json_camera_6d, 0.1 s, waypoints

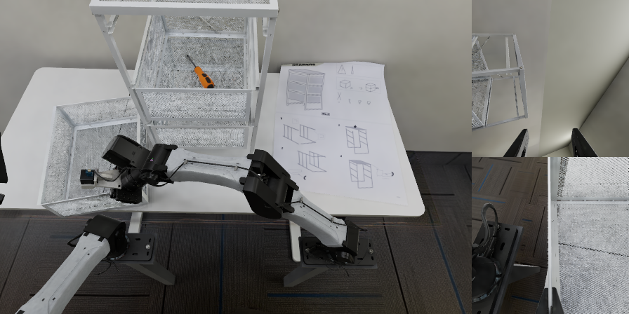R -333 104 772, -70 45 56, -17 -86 48, 3. L -314 -40 335, 27 -95 15, -9 -18 -98, 44. Camera 828, 2 -50 -87
{"right": {"position": [-0.333, 0.104, 0.772], "rotation": [-0.697, -0.242, -0.675, -0.171, -0.858, 0.484], "gripper": 0.003}, "left": {"position": [-0.314, -0.040, 0.335], "rotation": [-0.958, -0.253, 0.134, -0.088, -0.184, -0.979], "gripper": 0.044}}

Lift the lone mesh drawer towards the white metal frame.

{"right": {"position": [-0.342, 0.085, 0.748], "rotation": [-0.643, -0.234, -0.729, -0.167, -0.886, 0.432], "gripper": 0.000}, "left": {"position": [-0.314, -0.040, 0.334], "rotation": [-0.961, -0.246, 0.129, -0.083, -0.189, -0.978], "gripper": 0.045}}
